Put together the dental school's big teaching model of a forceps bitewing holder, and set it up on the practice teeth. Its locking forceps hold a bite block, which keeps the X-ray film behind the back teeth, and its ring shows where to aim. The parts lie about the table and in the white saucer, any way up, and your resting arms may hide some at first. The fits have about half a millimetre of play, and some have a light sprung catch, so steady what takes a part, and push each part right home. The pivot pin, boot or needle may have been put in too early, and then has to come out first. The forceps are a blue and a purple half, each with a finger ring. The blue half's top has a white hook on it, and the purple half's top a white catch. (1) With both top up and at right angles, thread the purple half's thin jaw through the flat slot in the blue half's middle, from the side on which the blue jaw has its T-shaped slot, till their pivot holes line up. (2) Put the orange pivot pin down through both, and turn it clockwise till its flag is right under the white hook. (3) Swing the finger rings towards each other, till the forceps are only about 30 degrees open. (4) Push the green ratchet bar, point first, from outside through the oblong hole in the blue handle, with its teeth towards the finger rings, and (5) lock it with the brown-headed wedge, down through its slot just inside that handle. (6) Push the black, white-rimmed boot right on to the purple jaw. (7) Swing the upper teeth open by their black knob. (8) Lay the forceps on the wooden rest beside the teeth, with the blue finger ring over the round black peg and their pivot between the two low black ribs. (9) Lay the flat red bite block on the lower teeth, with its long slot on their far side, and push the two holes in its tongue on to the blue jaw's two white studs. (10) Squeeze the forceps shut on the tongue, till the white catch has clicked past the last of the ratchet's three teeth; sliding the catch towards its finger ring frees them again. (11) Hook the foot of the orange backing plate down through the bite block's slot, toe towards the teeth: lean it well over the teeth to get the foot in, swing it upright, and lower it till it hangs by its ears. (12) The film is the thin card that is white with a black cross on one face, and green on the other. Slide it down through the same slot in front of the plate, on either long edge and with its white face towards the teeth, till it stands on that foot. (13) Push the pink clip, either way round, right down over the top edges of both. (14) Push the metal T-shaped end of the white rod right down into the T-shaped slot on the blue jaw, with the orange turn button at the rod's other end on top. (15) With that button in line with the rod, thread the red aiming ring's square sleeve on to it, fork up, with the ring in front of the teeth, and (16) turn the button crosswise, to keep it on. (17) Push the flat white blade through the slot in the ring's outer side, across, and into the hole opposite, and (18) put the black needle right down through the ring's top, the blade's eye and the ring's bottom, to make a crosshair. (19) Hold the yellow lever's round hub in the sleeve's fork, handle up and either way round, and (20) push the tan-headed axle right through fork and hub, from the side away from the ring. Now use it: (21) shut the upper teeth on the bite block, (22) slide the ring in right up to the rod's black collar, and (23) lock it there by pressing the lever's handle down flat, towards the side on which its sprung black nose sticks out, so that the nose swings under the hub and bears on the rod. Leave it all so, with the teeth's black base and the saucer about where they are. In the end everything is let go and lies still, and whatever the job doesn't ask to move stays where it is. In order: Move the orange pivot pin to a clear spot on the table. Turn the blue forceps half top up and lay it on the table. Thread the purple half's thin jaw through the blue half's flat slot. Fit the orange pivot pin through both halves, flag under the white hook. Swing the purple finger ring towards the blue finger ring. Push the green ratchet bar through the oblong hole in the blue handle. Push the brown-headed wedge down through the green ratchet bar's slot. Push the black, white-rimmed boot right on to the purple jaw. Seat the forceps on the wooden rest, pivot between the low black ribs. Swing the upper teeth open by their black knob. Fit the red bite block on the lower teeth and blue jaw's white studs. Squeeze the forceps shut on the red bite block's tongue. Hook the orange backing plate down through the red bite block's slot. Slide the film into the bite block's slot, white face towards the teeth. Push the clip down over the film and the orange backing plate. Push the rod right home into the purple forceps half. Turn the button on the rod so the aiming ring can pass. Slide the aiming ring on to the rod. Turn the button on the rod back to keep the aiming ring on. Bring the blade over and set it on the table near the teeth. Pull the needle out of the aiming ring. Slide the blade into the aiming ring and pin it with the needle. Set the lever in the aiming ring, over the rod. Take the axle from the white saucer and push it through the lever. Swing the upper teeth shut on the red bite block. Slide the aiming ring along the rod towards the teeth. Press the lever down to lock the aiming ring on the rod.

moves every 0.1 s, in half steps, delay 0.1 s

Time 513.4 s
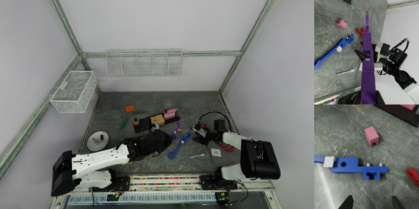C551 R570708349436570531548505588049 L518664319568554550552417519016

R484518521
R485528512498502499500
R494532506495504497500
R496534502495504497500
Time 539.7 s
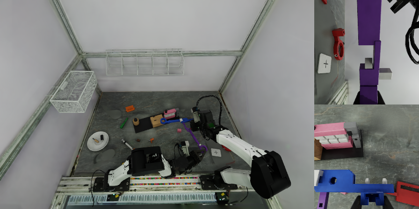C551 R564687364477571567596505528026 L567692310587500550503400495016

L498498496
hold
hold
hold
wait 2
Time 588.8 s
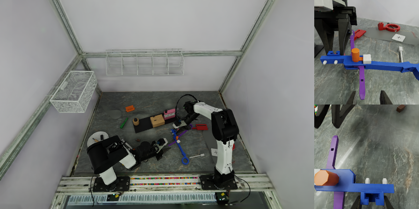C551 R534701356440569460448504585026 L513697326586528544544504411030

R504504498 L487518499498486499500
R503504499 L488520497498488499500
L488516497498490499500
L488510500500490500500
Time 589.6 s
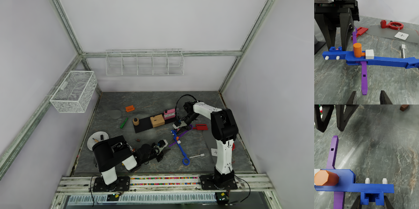C551 R534702356441569459447505585026 L512700325584528547548504412030

L490506501498494499500
L494502501
L499496502
hold
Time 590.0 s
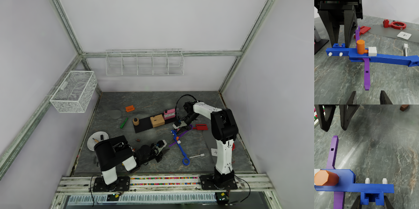C551 R534702356441569459447505585026 L511701325583528549550504413030

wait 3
L511504505
L521506511501500503500
L529508514
L526506515
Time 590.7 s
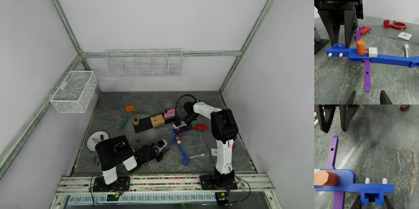C551 R534702356441569459447505585026 L513701326583528549550504414030

L520508513
L516510512
L520510513
L519510512
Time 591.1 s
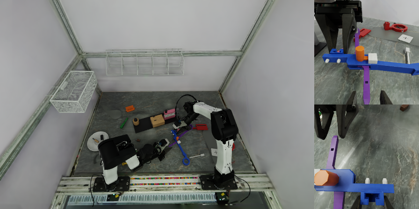C551 R534702356441569459447505585026 L516700327583527549550504414030

L517514511
L515514510
L512514508
L508510505
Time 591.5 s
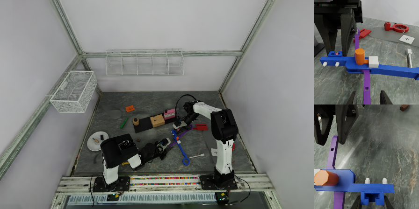C551 R534702356441569459447505585026 L517701328583527549550504414030

L507508504
L507508504
L507508504
L507508504
L503508502
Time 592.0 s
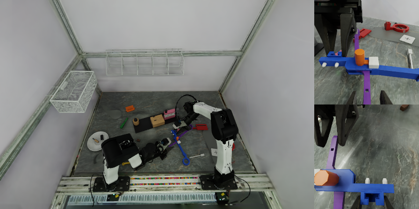C551 R534702356441569459447505585026 L518702329583528549550504414030

L502506501
hold
hold
hold
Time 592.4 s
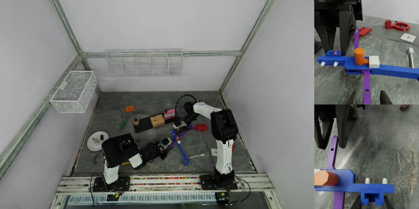C551 R534702356441569459447505585026 L518702329582529549550504414030

hold
hold
L500498500500502500470
L500498500500502500470
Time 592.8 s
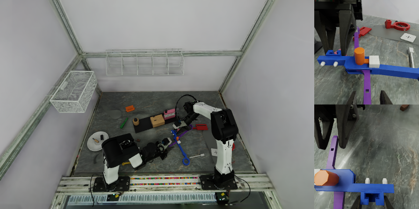C551 R534702356441569459447505585026 L518702329582529549550504414021

L500498500500502500488
L499498502500500500492
L500498500500500500492
L500498500500500500492
L500500493500516500492
L500502486500530500492
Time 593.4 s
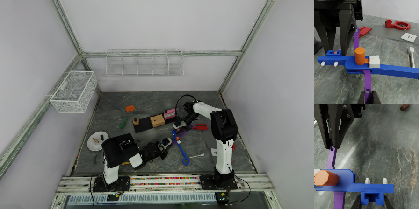C551 R534702356441569459447505585026 L518702329582529549550505413009

L503504476497544501492
L504506467497552501492
L499508476496554502492
L493510486496554502492
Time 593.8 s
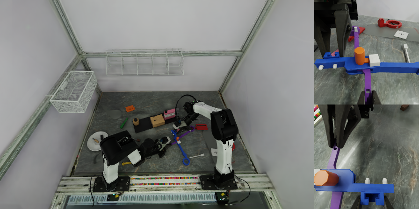C551 R534702356441569459447505585026 L517703332589529535536505407009

L491512485493558503492
L489514484493562503492
L489518484492562502492
L486520484491562503492
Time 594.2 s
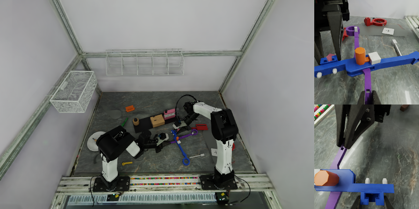C551 R534702356441569459447505585026 L515702336595530513512504401009

L486520484489560502492
L486518484489558502492
L481524474483560504492
L473528464480560506492
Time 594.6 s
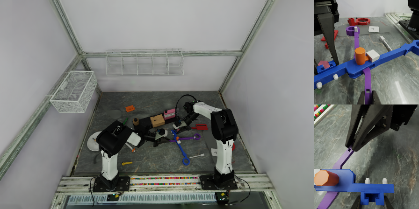C551 R534702356441569459447505585026 L516702342595530488486504401009

L480522473483548504492
L486516477485534502492
L492512483487524501492
L496510488487518501492
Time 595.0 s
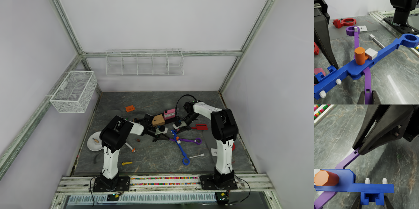C551 R534702356440569459447504585026 L516702345591530472469505405009

L498506492488514500492
L499504494491510499492
L499502497493508500492
L501500498494506498492
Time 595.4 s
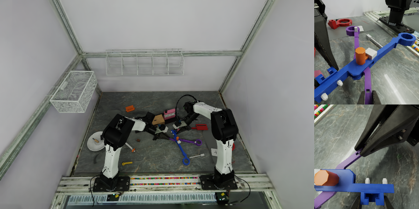C551 R534702356441569459447504585026 L517702347589530466463504407009

L501500503491516499492
L503502507491526499492
L500500507491530499492
R493496493 L495498497493520500492
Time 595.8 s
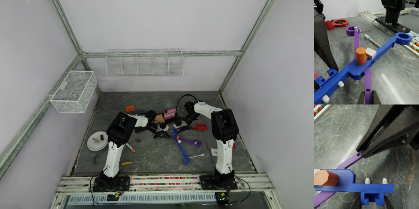C551 R536702358441571461448504585026 L519703350586529457454504411009

R486494484 L488494485492512502492
R486494484 L487494482492504502492
R494496491 L492496490493502500492
R498496496 L499498494493500500492
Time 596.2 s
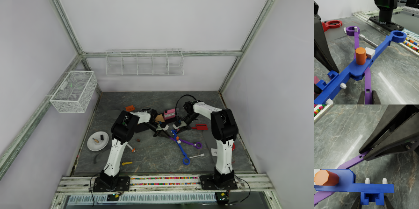C551 R535702356442570459446504584026 L518703349583529453450504414009

L499498494493500500492
L499498497493500500492
hold
L500500500496500500514
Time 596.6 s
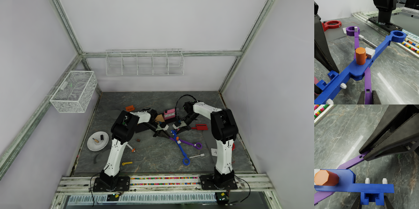C551 R534702356441570459446505584026 L518703349583528452449503414009

L500502500498500499511
L500502500498500499509
R503502507
R505504508
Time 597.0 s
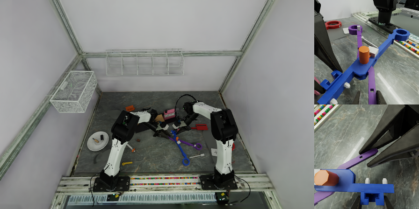C551 R534701355441568457447507585026 L518703349583528452449502414019

R505504508
R505504508 L495496497
R503504507 L488496497
R501504506 L486496500
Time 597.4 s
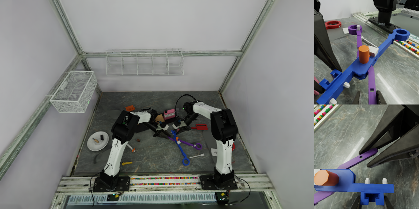C551 R534701355441568457447507585026 L518703349583528452449502414019

R501504506 L483494504
R501504503 L483494504
R501502503 L485494502
R502502501 L482494503
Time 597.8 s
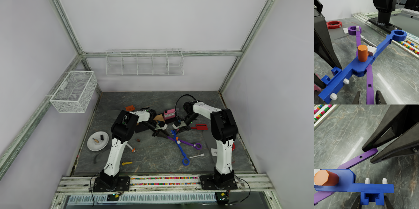C551 R534702355441569458447505584026 L516702350584527452450503414019

L481494504
L480492506
L482494503
L486496503
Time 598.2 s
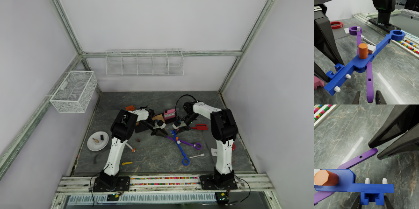C551 R534702355441569458447505584026 L514701352584527453450503413019

L487498506
L491500503
L491500499
L493500496
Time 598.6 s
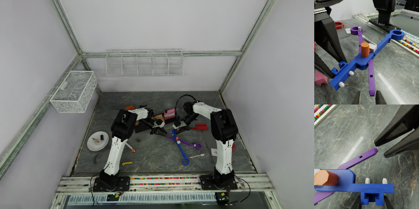C551 R534702355441569458447505584026 L513701353584526453450503413019

L496500495
L495500497
L495500497
L497500498
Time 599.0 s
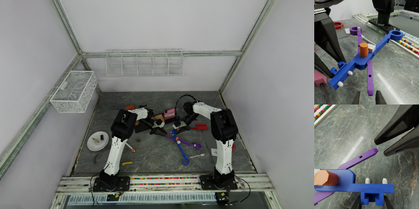C551 R534702355441569458447505584026 L512701353584526452450503414019

hold
hold
hold
L498504499
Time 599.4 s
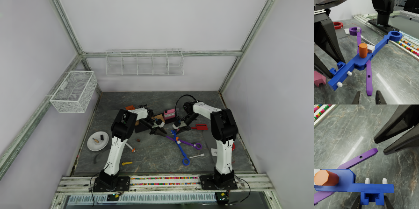C551 R534702355441569458447505584026 L512700353584526452450502414019

hold
hold
hold
hold
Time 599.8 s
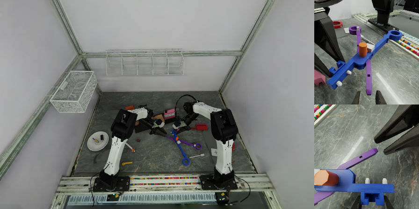C551 R534702355441569458447505584026 L512701352583527452450502414019

hold
L489494510501490503521
L478488519500480507521
L468480527502472508511
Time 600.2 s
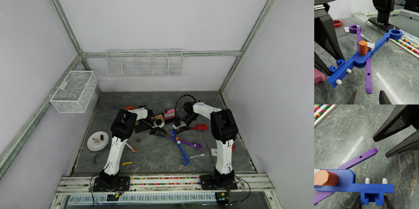C551 R534702355441569458447505584026 L510703352584528453452498412039

L470462540507470507500
L456458539509464508500
L438468529507460512500
L448478519503468509500
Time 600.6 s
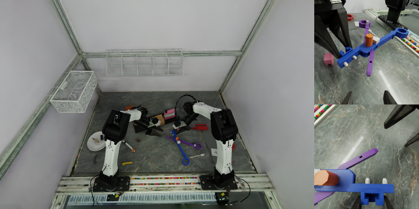C551 R534702355441569458447505584026 L501700354589533468468494405039

L445484527505464510500
L439488528504460512500
L453490517503470509500
L447486528506466509500
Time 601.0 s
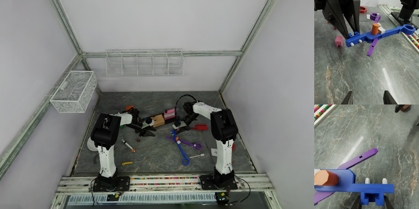C551 R534702355441569458447505584026 L489699354591539484488489401039

L440490530507462512500
L453494515505470510500
L443490523507464512500
L437492528509460513500
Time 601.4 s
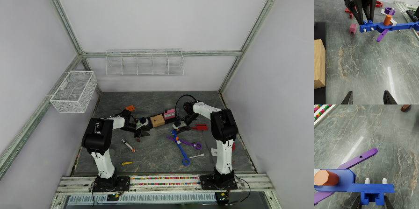C551 R534702355441569458447505584026 L480700355589545499505488401039

L452494519506470509500
L442494527507464512500
L436496530507462514500
L420500525505454518500
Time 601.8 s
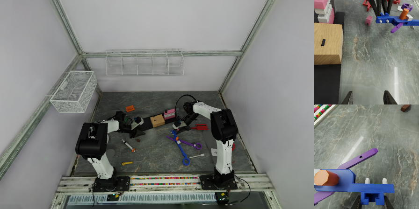C551 R534702355441569458447505584026 L470701354585551514524486404039

L408498532507448519500
L438494527507464514500
L438498527507464514500
L431500530506460516500
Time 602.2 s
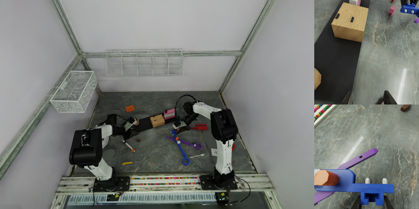C551 R534702355441569458447505584026 L459702355576558530545488411039

L443498523509466513500
L435494527510464514500
L429494528509460515500
L412498529508454517500
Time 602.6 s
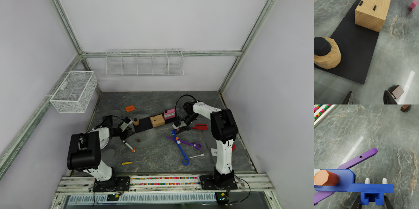C551 R534702355441569458447505584026 L449704355565563542561489422039

L407500531509450520500
L435494527509464515500
L442494524509468515500
L443490525510470514500
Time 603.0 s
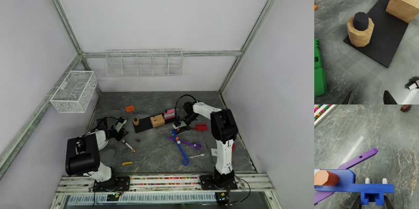C551 R534702355441569458447505584026 L439706355551569552576492436039

L439492525510468514500
L454488523511476512500
L462486523511480512500
L464484522512482510500
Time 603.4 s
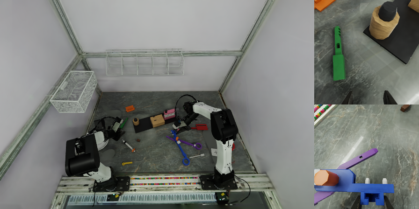C551 R534702355441569458447505584026 L433707356541572556584495446039

L464484520512482510500
L466484519512482510500
L471484519512484510500
L475480520513488509500
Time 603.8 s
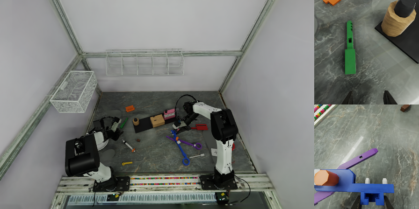C551 R534702355441569458447505584026 L429708355534574558588497452039

L475478520513490509500
L474480519513488509500
L476480518515490507500
L481480519515492507500
